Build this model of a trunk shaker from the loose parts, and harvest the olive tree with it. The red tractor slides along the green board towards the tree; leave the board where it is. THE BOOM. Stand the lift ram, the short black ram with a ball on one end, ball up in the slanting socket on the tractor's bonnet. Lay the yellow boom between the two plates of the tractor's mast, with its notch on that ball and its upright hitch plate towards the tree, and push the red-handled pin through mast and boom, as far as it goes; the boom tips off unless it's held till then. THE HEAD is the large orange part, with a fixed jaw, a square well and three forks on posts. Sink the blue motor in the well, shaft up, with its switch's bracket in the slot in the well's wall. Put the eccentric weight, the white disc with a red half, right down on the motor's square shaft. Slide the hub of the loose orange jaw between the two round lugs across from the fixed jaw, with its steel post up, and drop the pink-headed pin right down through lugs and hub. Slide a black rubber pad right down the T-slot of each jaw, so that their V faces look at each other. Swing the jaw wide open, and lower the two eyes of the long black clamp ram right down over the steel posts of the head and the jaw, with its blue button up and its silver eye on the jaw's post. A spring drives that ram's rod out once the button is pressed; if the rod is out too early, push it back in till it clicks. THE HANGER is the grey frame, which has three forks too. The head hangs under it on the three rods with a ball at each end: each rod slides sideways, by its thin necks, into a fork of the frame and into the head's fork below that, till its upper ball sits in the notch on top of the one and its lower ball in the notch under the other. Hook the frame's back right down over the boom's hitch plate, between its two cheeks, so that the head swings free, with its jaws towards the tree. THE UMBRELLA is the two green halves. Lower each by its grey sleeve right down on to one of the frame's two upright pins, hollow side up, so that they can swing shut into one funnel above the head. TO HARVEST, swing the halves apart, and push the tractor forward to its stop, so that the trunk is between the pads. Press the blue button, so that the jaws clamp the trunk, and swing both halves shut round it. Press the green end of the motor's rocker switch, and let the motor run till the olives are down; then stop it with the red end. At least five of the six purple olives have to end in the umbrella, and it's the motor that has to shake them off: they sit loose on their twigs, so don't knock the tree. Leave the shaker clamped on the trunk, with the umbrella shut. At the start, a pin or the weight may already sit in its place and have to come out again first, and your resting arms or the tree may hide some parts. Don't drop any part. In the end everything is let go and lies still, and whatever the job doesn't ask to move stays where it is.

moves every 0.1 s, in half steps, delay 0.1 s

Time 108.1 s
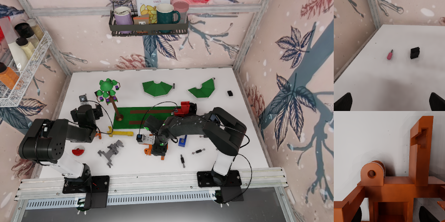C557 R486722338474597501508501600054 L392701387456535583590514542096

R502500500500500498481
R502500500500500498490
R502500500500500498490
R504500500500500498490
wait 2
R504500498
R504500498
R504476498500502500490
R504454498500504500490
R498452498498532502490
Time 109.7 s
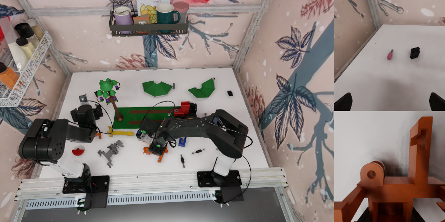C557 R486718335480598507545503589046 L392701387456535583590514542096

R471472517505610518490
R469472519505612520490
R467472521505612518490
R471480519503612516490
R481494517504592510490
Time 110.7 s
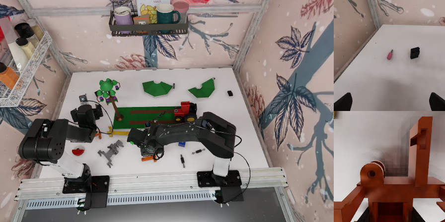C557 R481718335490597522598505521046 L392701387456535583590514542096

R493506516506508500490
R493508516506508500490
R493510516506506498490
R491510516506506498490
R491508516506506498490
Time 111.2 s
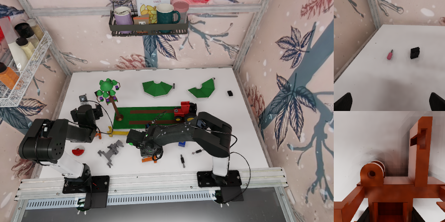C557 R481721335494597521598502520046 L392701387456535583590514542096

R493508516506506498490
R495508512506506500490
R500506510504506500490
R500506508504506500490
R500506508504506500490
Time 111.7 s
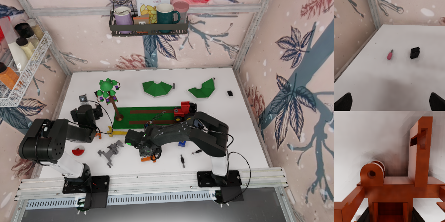C557 R480721336494597523598501520046 L392701387456535583590514542096

R500506508504506500490
R500504508
R500504506
R500502504
hold
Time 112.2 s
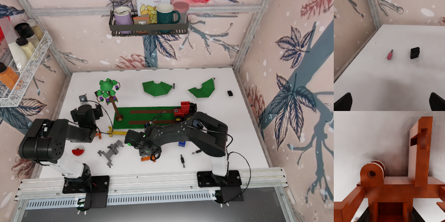C557 R480722337495597525598501518046 L392701387456535583590514542096

hold
hold
hold
R502502500498500500518 L505502480499496486495
R502502500498500500518 L510506458497494472495
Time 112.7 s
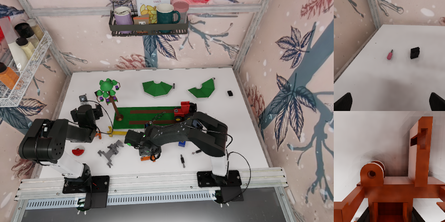C557 R480722337495597525599501517050 L392701387456535582590514542095

R502500500500500500514 L517510427496486446490
L524518405493480424492
R500488498500498504500 L527532399488472411488
R502478498500498506500 L529552397478468405492
R504456494502498506500 L526568401470464403490
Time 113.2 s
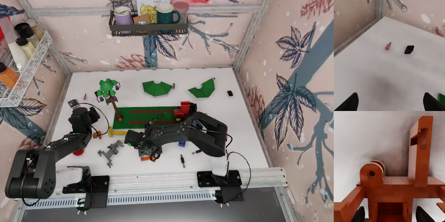C557 R480722337495597525599501517063 L396697374464547581583476551077

R506432490502498506500 L524568405466458402493
R548420496502492504500 L522550417470452405490
R588418502502484504500 L523534427472448407493
R630430508500476500500 L523530435472442409489
R656446513500472494500 L523526441472440411493
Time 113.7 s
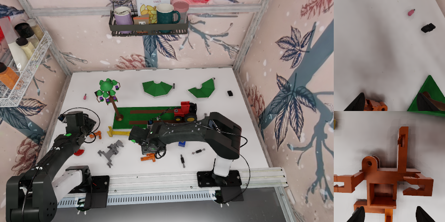C557 R490709337489596526598505520063 L398704360479575563543449574062

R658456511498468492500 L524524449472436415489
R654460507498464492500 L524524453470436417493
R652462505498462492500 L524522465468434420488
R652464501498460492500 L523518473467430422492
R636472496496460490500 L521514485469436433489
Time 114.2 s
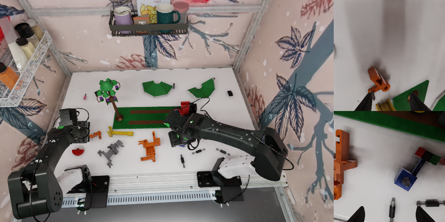C557 R521699343488596526596504529063 L400708354498590544485456588044

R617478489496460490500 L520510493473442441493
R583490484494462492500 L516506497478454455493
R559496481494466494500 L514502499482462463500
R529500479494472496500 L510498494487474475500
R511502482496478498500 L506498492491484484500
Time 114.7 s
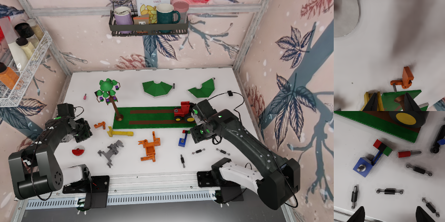C557 R540695344490597524592500539063 L402710355511593535452474584034

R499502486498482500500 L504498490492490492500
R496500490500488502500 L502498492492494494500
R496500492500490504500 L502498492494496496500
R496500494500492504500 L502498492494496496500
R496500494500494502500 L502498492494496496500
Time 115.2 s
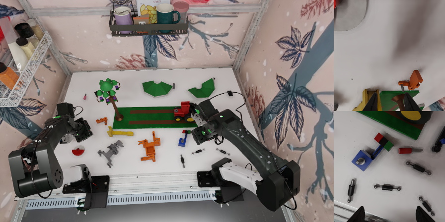C557 R539695343489597522589500545063 L402710355512593534449476583034

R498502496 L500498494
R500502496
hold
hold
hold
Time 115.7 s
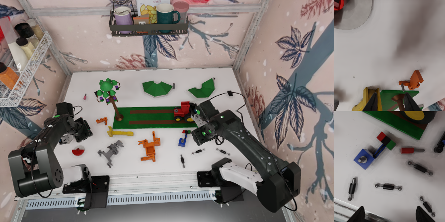C557 R539695342488597522589501546063 L402709354513594533448478582034

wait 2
L503500520502504500500
L506498540502508500500
L513498575502514502500
L517494601504520502500
L517494605506518502500
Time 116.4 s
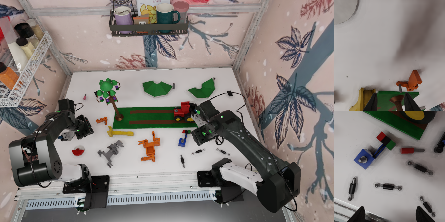C557 R539695342488597522589501546063 L403710360515594530450481585034

L514494595508516502500
L513496569506512502500
L514496551506510502500
L511498529504508502500
L509498514504506502500
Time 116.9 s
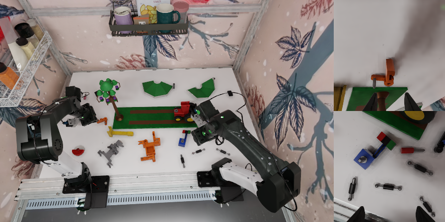C557 R539695342488597522589501546063 L404710376517594530456479588034

L508500506
L508500506
L506500506
L506500506
L506500504
L504500504
L500502500
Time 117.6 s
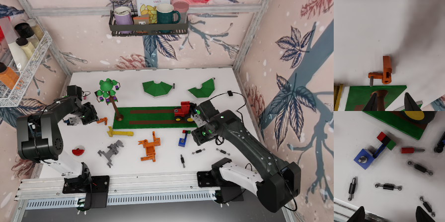C557 R539695342488597522589501546063 L406709377517593531458478588034

hold
hold
hold
hold
L502518500494502500500
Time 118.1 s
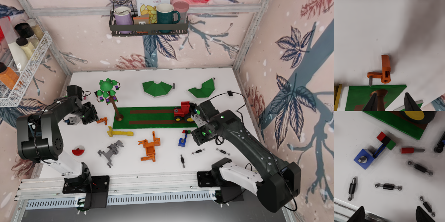C557 R539695342488597522589501546063 L406709377517593532459478588034

L502532502488504497500
L504530504490504498500
L504524506492504500500
L504516508496502500500
L504518510496502500500
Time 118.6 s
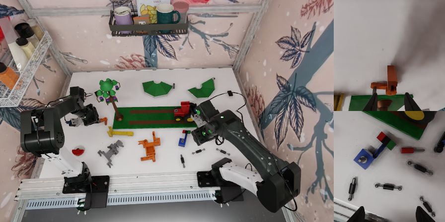C557 R539695342488597522589501546063 L406715377518595525460484590034

L502514508
L502510508498500500500
L502508508498500500500
L502510510496500500500
L504514508
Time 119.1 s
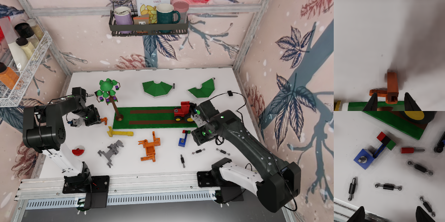C557 R539695342488597522589501546063 L406719378519596522460487591034

L504514506496500498500
L504508504
L502504504
L500498504
L500496504
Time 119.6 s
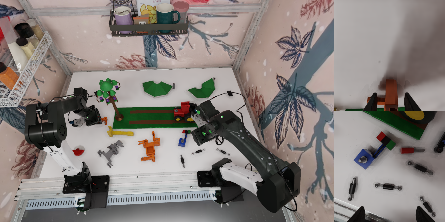C557 R539695342488597522589501546063 L406721379519596521461488591034

L500498504
L500498504
hold
hold
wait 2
L502500498498500500472
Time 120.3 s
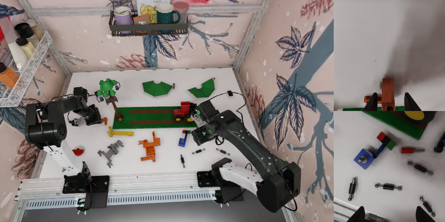C557 R539695342488597522589501546063 L406721379519596522461487591034

L502500498498500500472
L502500498498500500487
L500500496498500500495
L500500496498500500495
L500500498500500500495
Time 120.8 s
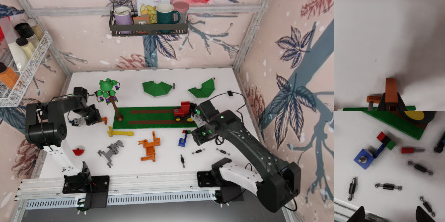C557 R539695342488597522589501546063 L406721379519596521461488591012

hold
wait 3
L500476500
L500452500
L500430498
L500412500
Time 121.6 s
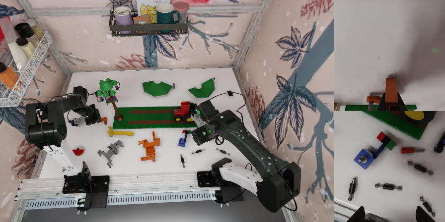C557 R539695342488597522589501546063 L406718379519596520461489591012

L503418480502502502490
L504430458498506504490
L507446438494508506490
L507452432492510506490
L507458428492512506490
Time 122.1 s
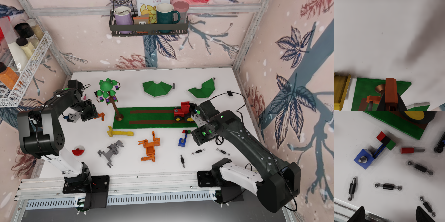C557 R539695342488597522589501546063 L407704375519596521463488592012

L507462424492512508490
L512464416490514506490
L514462411490514506490
L524454405490516502490
L535448399490518498490
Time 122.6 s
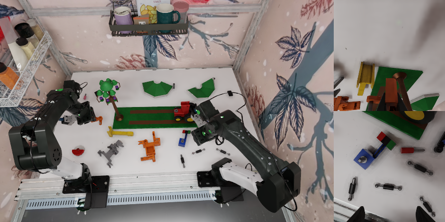C557 R539695342488597522589501546063 L410694363519597518469489595012

L564440403495520486490
L590436408499522474490
L627438432508526460490
L652442453512528449490
L670454468513530441490
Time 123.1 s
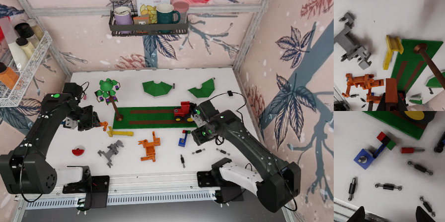C557 R539695342488597522589501546063 L428681349534592518486486598012

L675464476513532437490
L677472478515540441490
L677474478519548443490
L673496486524558459490
L666518497527564475490
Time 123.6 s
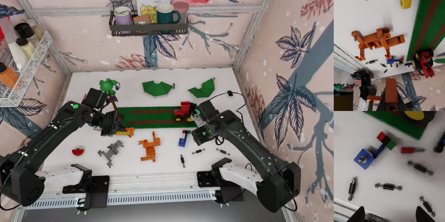C557 R539695342488597522589501546063 L462679341564576506514481597012

L629548530528562499490
L592564556531556517490
L551556578533548524490
L524552579533542528490
L501552564527538531490
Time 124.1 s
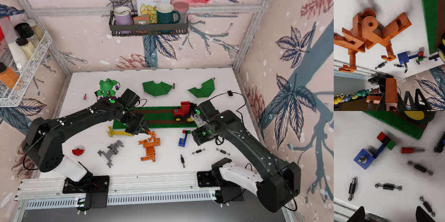C557 R539695342488597522589501546063 L480693349556583491549476584012

L486556553519536533490
L476556543513534533490
L470554541509532532490
L464552536505530532490
L458550538501528532490
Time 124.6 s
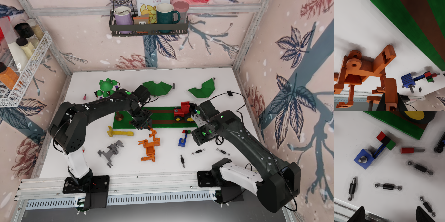C557 R539695342488597522589501546063 L480704357537592487569483571012

L452552538499528530490
L448552534497528530490
L451548522495526526490
L457542512495522522490
L468532501495514516490
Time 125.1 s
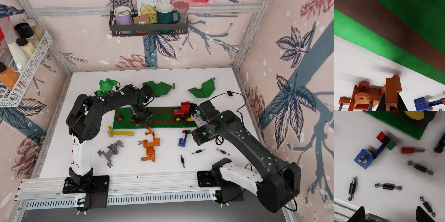C557 R539695342488597522589501546063 L474714363520596480580496560012

L478524495498510510490
L484520493500504506490
L486520491500504506490
L488520491
L488514495
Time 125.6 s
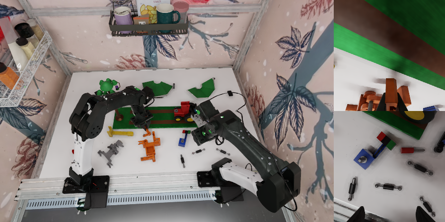C557 R539695342488597522589501546063 L473717363516596479582499558012

L490512498
L490512496
L488512495
L488512495
L490510496
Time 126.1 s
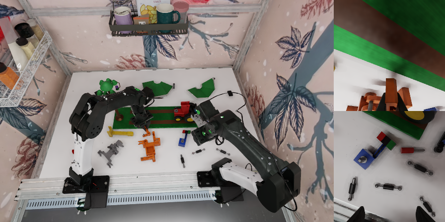C557 R539695342488597522589501546063 L472718362515597479582500557012

L494506498
L496504500
L498504500
hold
hold
hold
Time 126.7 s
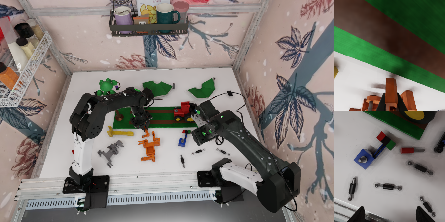C557 R539695342488597522589501546063 L471718362514597479582500557012

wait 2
L500500494
L501502488
L501502484
L505498484
L511492484
L511490484504498498490
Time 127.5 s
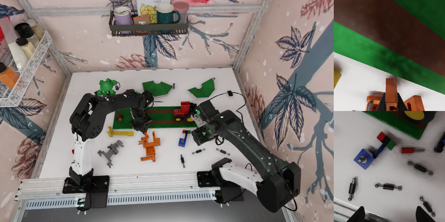C557 R539695342488597522589501546063 L470721360513597477583502556012

L511490480
L511490478
L509490478
L509490478
L507492484
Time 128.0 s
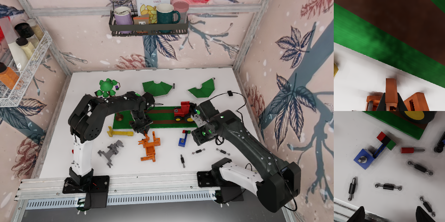C557 R539695342488597522589501546063 L472721357513597479583501556012

L505494486
L505496488
L504498490
L505500488
L504502490
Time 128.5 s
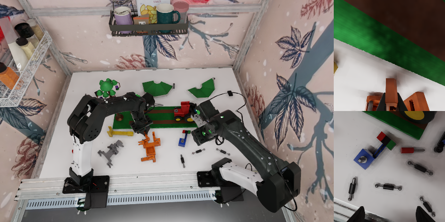C557 R539695342488597522589501546063 L472721357513597479583500556012

L505502488
L504502490
L503502488
L503500486
L501500484
L499498484
L497498482
L495498480
L493496478
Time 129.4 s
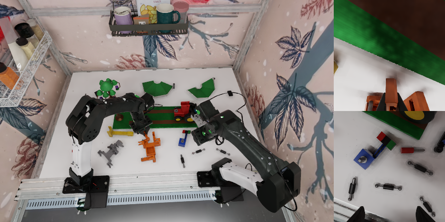C557 R539695342488597522589501546063 L472721357514597481582499557012

L491496476494500504490
L489496475494500504490
L487496473494498504490
L485498471494500504490
L483498473494500504490
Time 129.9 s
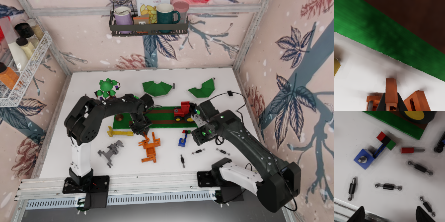C557 R539695342488597522589501546063 L471721355515597481583498556012

L485496475494498504490
L483498475496498504490
L485498477496500504490
L487498479494500506490
L491496484494498506490
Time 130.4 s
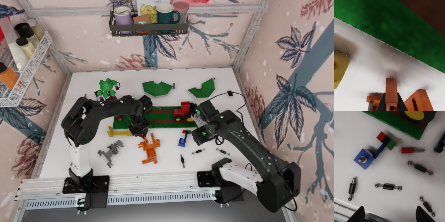C557 R539695342488597522589501546063 L470721353515597481583498556012

L491496486494500506490
L491496486494500506490
L491496486494500506490
L491496488496498504490
L496498494
hold
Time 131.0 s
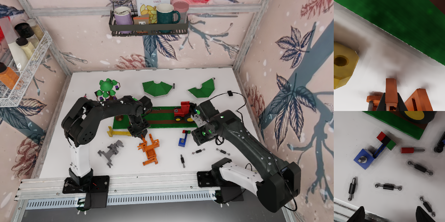C557 R539695342488597522589501546063 L469721351513597478583502556012

hold
hold
hold
hold
hold
hold
